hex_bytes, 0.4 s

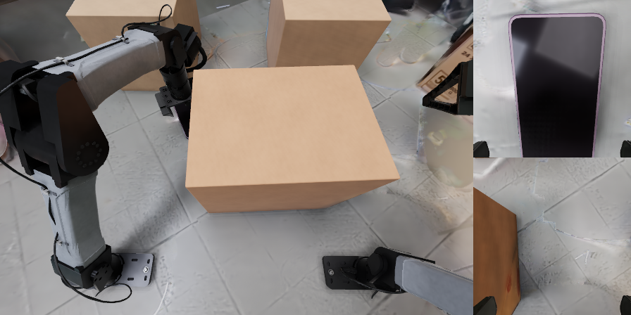R 361 246 212, 0 89 46, 100 1 -2, 92. L -159 492 393, -7 99 14, 91 0 41, 92. Camera 554, 0 91 41, 100 0 0

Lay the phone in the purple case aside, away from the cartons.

8008008008008008000007FC7FF7FC8067FA802000
